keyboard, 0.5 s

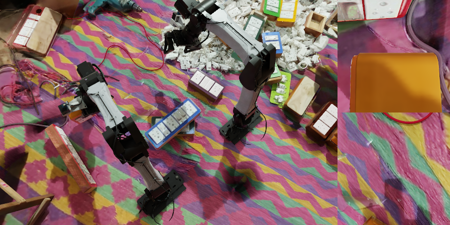R 31 856 537, -43 90 -9, 85 44 29, 94. L -346 946 314, -56 80 -23, -50 -11 86, 42. Camera 1073, 0 95 31, 100 0 0

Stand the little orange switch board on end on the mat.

L> x42
